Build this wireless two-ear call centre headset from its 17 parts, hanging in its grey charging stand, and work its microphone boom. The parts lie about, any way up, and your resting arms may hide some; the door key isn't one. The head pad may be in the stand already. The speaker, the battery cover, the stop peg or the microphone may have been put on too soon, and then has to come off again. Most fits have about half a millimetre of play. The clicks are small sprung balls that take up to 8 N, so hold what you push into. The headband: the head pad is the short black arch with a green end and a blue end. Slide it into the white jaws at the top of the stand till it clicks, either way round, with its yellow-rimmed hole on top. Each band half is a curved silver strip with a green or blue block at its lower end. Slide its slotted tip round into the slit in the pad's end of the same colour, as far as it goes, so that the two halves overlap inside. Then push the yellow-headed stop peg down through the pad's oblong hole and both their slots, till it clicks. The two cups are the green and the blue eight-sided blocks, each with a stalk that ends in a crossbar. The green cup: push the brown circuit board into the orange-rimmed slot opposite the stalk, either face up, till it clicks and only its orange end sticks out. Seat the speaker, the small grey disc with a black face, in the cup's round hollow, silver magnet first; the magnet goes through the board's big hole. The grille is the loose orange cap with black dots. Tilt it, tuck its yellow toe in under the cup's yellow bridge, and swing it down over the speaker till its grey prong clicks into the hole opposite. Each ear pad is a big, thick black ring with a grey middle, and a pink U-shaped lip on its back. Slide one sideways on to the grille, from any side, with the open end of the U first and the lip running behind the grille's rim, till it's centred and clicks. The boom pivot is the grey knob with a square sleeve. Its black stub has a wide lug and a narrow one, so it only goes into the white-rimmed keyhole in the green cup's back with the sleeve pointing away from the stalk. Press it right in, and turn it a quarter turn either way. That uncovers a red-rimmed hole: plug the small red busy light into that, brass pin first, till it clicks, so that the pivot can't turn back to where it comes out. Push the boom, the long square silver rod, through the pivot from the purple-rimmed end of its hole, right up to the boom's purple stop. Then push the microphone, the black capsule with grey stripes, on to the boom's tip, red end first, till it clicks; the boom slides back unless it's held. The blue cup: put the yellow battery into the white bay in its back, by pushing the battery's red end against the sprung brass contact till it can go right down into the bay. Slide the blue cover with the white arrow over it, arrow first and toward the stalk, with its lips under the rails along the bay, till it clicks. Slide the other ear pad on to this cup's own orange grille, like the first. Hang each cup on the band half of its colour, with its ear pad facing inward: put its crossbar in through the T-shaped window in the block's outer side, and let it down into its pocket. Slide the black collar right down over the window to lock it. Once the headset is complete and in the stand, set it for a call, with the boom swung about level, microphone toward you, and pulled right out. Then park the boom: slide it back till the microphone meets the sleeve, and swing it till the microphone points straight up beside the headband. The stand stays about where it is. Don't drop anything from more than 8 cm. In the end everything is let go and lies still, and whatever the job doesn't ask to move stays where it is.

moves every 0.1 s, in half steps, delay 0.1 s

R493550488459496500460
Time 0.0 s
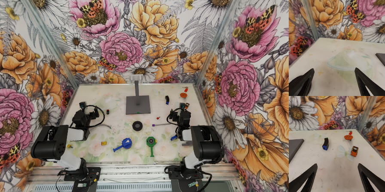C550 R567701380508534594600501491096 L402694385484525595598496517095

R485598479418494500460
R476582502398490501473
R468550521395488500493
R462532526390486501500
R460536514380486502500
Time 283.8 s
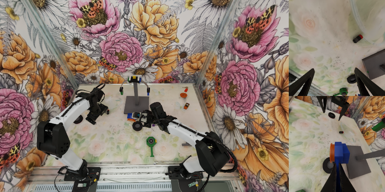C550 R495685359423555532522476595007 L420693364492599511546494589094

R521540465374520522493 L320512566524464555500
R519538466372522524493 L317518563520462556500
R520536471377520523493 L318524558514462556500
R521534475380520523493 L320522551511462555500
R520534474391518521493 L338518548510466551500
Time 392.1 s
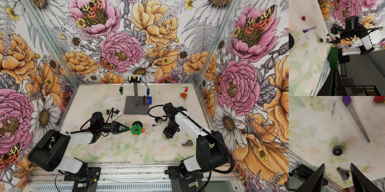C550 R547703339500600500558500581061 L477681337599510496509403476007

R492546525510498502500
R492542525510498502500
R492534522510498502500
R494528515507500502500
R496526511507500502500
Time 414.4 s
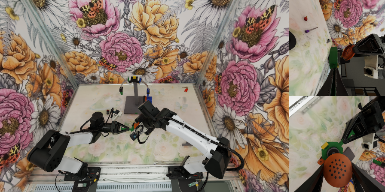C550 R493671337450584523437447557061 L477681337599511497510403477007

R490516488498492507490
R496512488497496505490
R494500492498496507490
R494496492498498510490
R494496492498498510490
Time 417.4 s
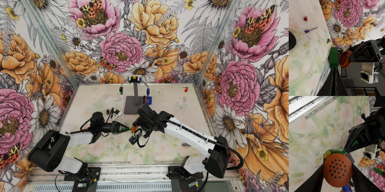C550 R491676336449584518435448556061 L477681337599511497510403477007

hold
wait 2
L498498501506500498493
R500500503499502498490 L500496503510500497493
L500494503513500497493
R503498500500504500490 L501494502513500497493
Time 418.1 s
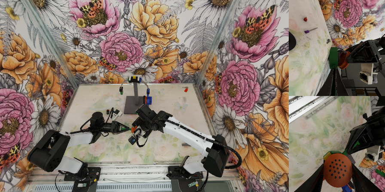C550 R490676336449584517435449556061 L477681338599511498510404475007

L501494502516500497493
L501494502517500496493
L500494503520502496493
L500494503523502497493
L501494502523502497493
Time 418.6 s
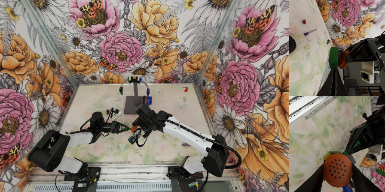C550 R491676336449584518436449557061 L477680338599510498509406467007

L502494499523502497493
R502498499500502500490 L500494500520502496493
R502500499 L500494500520502496493
L500494500520502496493
L502494499520504496493
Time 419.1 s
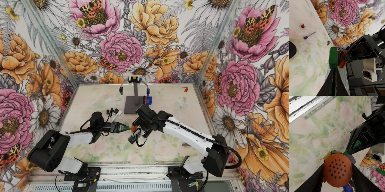C550 R491676336449584518436449558061 L477680338600509498508409459007

L502496499519504498493
L500496497516504497493
L500498497512502498493
L500498497509502498493
L500498497506502498493
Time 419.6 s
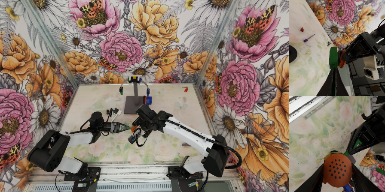C550 R491676336449584519436449558061 L478679338600509498507412452007

hold
hold
hold
L500504497
L500504497
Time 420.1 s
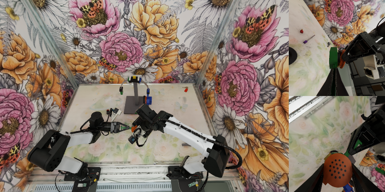C550 R491675336449584519437449558061 L478678338600508498506413450007

L499504496
L499502496
L499502496
L499502496506502501493
L499500496513504500493
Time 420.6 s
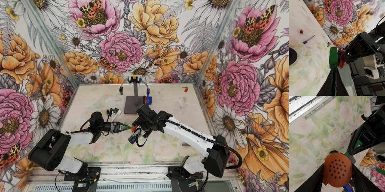C550 R491676336449584519436449558061 L478678338600508498506414450007

L499498496517504499493
L499498496516504497493
L501498494516504497493
L501498494516504497493
L501498494517504499493
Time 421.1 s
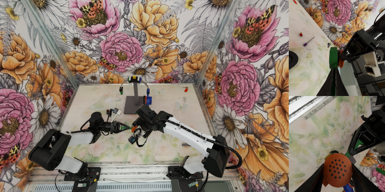C550 R491676336449584518436449558061 L478678337600507497504419441007

L499498496517504499493
L499498496517504499493
L499498496517504499493
L501498494517504499493
L501498494519506498493
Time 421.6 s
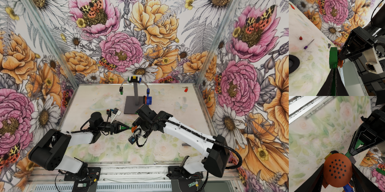C550 R491676336449584518436449558061 L478678337600506497503425434007

L501496494519506498493
L501496494516504497493
L501498494510504500493
L499500496507504499493
L499500496506502501493
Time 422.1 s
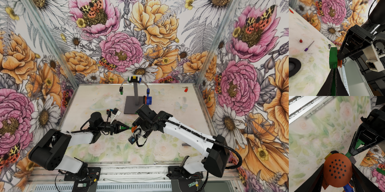C550 R491676336449584518436449558061 L478677337600506496501429429007

L499500496506504501493
L501500494506504501493
L499498496506502501493
L499498496
L500498497
L500496497
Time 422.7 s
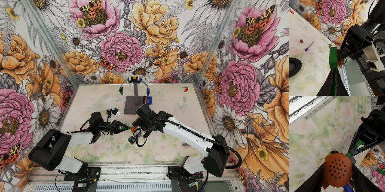C550 R491676336450584518436449558061 L477678336600506496502430428007

L500496497
hold
hold
hold
hold
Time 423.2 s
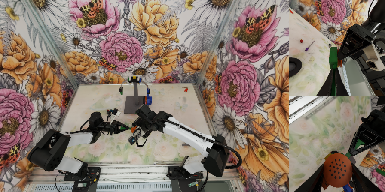C550 R491676336449584518436449557061 L477678336600506496502431428007

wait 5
R496490495500498503490 L499506511493494501493
R491484489499494506490 L495516522484488505493
R492486491499494506514 L495514519485488504493
R495488494501496504514 L498514517487490503493
R496490495501496504513 L499512514488492504493
R494490499 L500512513490492503493
R505468491495502507500 L479528535475472510493
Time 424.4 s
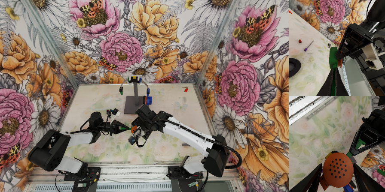C550 R491676335450585517435450558073 L477677335600506494499432427007

R518448481489504509500 L456542556460452517493
R512468511473526514500 L422548581451428522493
R508502542454546517500 L397558599443410525493
R507558569438562512500 L384558604442402524493
R493590583429568511500 L382558598441404519493
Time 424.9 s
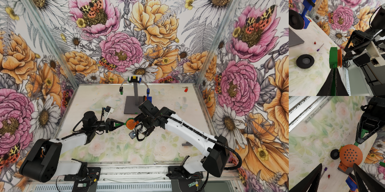C550 R495677342450586513450459577074 L465676346596512524525427437007

R484596585430568513500 L393556587444414514493
R479586592434568514500 L402552576449424510493
R475566590451558516522 L424544562458438508493
R476556584463548517522 L436528554468450505493
R481546549477530513511 L456518541478464502493
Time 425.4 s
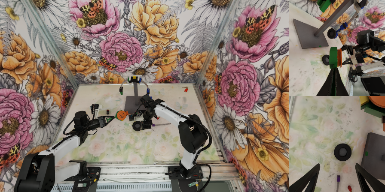C550 R497700359455589498489496599095 L451678356582524552547421461007

R486542524486516509500 L468514531483472501493
R488522507493506508500 L476518525484478500493
R488510502496502508500 L478516523484478500493
R490506498496500508500 L478518523484478500493
R492506496496500508500 L478518523484478500493
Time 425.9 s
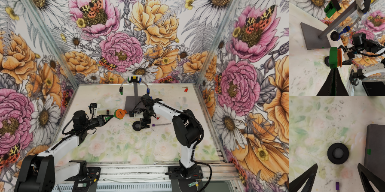C550 R497704362454589498496500600095 L450678358580524554549421463007

R493508495495500507500 L479518522484480500493
R493508495495500507500 L479516522483480498493
R497506497 L481516521486482499493
L484512518490484500493
L490510513493490501493
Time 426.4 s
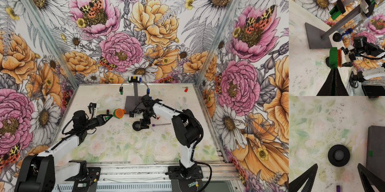C550 R496705362451587496496502600095 L448679360577526558551419470007

L493508508496494501493
L498504504
hold
hold
hold
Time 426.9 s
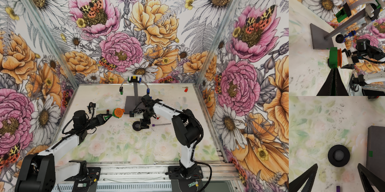C550 R496705362450587496496502600095 L447680361575528560552419474007

hold
R492518509503502500500
R484534518507502502500
R482540522507504502500
R483538517507502502500
R484528513506502501500
R488522510
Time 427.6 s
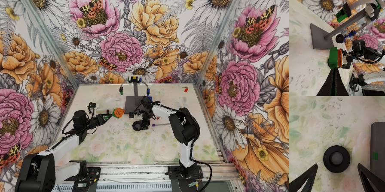C550 R494713364450586498498502600095 L447680361575528560552419474007

R489520506
R491516502
R493514498502500499500
R492514496500498497500
R493516495
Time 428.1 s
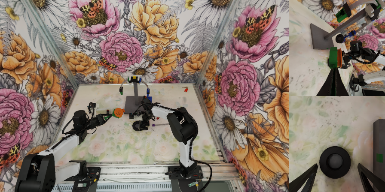C550 R494716364449586498499502600095 L447680361575528560552419473007

R494518492
R495512494
R495506497
R492502499
R493502501
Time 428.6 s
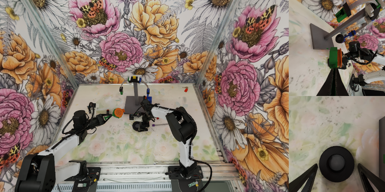C550 R494718363450586497498502600095 L447680361575528560552419473007

R494502499
R494502499
R496500498
hold
hold
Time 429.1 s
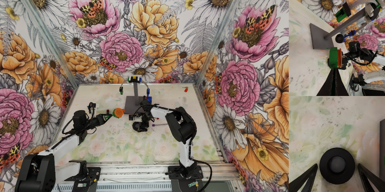C550 R493718363450587497498502600095 L447680361575528560552419473007

hold
R500500503499500498460
R500500503499500498460
R498498501499500498460
R498498501500500500460
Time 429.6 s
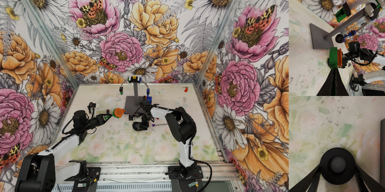C550 R493719363451587497498502600075 L447680361575528560552419473007

R500498503500500500460
R500498503500500500460
hold
hold
hold
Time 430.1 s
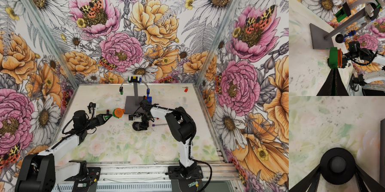C550 R493719363451587497498502600075 L447680361575528560552419473007

hold
R496472495500496503490
R495448491498494504490
R474402509510486522490
R454364522526478541490
R441336535542470558490
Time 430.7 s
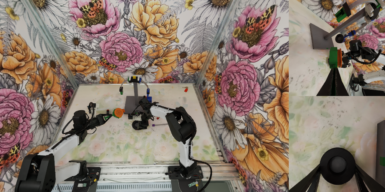C550 R490710364445584497493499600075 L447680361575528560552419473007

R433322538551464569490
R437324546558464572490
R441332548560464567490
R449356542554472557490
R455374536549478548490
